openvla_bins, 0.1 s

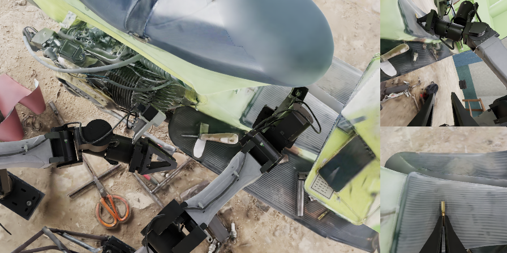R 226 -31 1286, 30 -39 87, 87 49 -8, 5. L -44 80 1178, 95 27 16, 10 21 -97, 32. Camera 1593, 0 -20 -98

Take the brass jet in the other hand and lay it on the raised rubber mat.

128 128 128 128 128 128 0 128 128 128 128 128 128 88
